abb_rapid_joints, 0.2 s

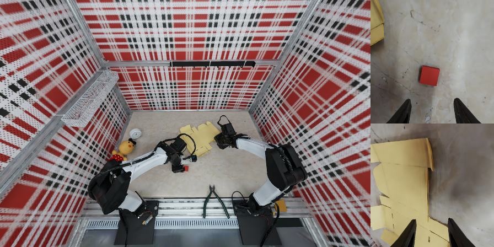R joints 17 101 58 -17 -2 76, 391 -175 54, 48 20 -85, -72 -47 -51, 44. L joints -41 89 55 -43 14 43, 205 76 65, 0 -33 -95, -100 -9 3, 57. Camera -54 54 799, 64 0 -77, 0 -100 -1
T_ROB_R: MoveAbsJ [17.3,100.5,58.2,-16.8,-2.4,75.7], vmax, fine, tool0;
T_ROB_R: g_MoveTo 43.8;
T_ROB_L: MoveAbsJ [-40.5,89.0,55.3,-43.5,14.3,42.7], vmax, fine, tool0;
T_ROB_L: g_MoveTo 56.8;

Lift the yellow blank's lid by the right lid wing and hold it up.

T_ROB_R: MoveAbsJ [16.3,107.1,60.7,-12.5,-4.5,75.7], vmax, fine, tool0;
T_ROB_R: g_MoveTo 39.8;
T_ROB_L: MoveAbsJ [-43.6,87.6,52.1,-37.2,9.1,26.6], vmax, fine, tool0;
T_ROB_L: g_MoveTo 57.5;
